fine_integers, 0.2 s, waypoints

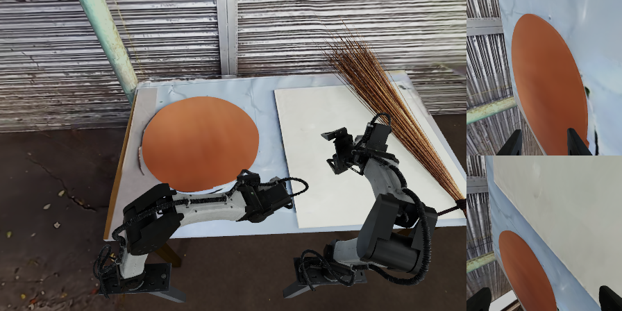R 362 -339 136, 68 32 -65, -59 -27 -76, 94. L 277 -53 108, 86 10 -50, -50 -3 -86, 40. Camera -123 -6 874, 54 -1 -84, -4 -100 -1
36240,-33856,13591,-19843,12644,-5711,9373,27712,-5254,10761,-16402,14927,-8321,3963

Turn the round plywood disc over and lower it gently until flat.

done
